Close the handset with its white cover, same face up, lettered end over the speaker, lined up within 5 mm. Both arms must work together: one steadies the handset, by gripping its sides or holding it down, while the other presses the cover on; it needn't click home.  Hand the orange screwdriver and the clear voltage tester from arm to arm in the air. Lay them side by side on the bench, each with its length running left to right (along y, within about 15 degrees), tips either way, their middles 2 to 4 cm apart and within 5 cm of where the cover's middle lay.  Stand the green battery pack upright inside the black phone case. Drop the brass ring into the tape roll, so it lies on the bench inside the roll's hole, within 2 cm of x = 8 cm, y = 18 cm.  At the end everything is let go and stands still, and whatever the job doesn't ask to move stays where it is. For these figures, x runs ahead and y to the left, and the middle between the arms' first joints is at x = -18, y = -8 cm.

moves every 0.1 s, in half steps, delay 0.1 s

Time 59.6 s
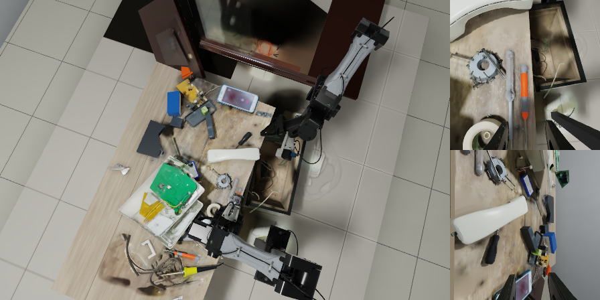C577 R527745318417555489444418513033 L507767256525580555590502456039

L499492503
L502496504
L500498504
L500498504
hold
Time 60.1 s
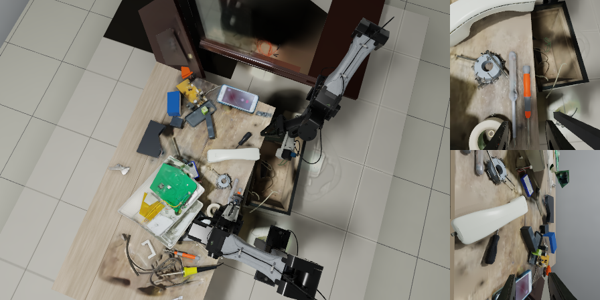C577 R527745318417555489444418513033 L507766256525579555590503456039

hold
hold
hold
hold
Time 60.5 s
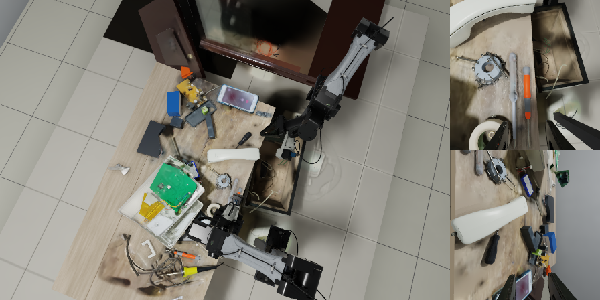C577 R527745318417555489444418513033 L507766256525579556590503456039

hold
hold
hold
hold
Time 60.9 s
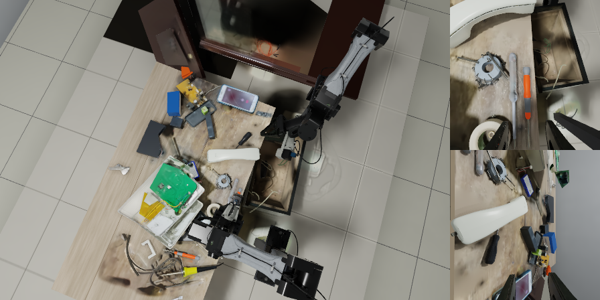C577 R527745318417555489444418513033 L507766256525579556590503456039

hold
hold
hold
hold
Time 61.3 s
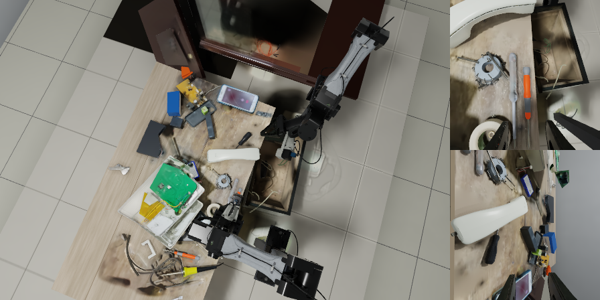C577 R527745318417555489444418513033 L507766256525579556590503456039

hold
hold
hold
hold
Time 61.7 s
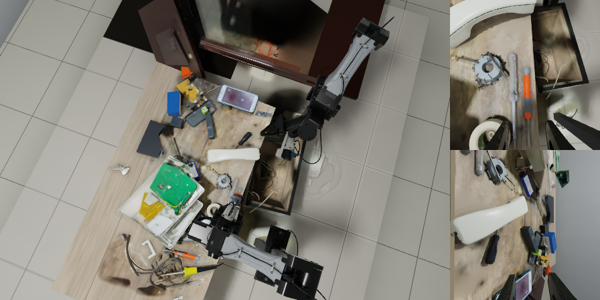C577 R527745318417555489444418513033 L507766256525579556590503456039

done
